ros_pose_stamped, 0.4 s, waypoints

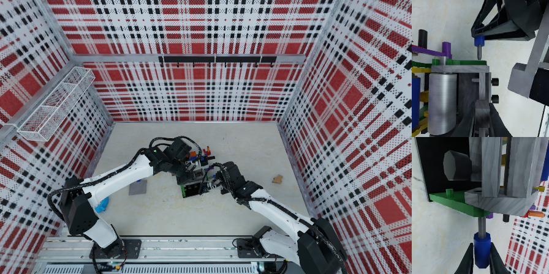R 275 -132 118, 65 33 -69, 67 17 72, 17. L 247 -20 169, 13 -49 -86, -97 -24 -1, 14. Camera -124 -71 879, 65 0 -76, 0 -100 0
right_pose: {position: {x: 0.2754, y: -0.1324, z: 0.1181}, orientation: {x: 0.538, y: 0.745, z: 0.352, w: 0.179}}
right_gripper: {position: 0.0174}
left_pose: {position: {x: 0.2469, y: -0.0198, z: 0.1687}, orientation: {x: 0.759, y: -0.595, z: 0.211, w: 0.159}}
left_gripper: {position: 0.0140}

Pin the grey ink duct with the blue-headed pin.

right_pose: {position: {x: 0.2739, y: -0.1293, z: 0.1169}, orientation: {x: 0.532, y: 0.751, z: 0.349, w: 0.176}}
right_gripper: {position: 0.0000}
left_pose: {position: {x: 0.2472, y: -0.0197, z: 0.1689}, orientation: {x: 0.760, y: -0.594, z: 0.207, w: 0.160}}
left_gripper: {position: 0.0000}
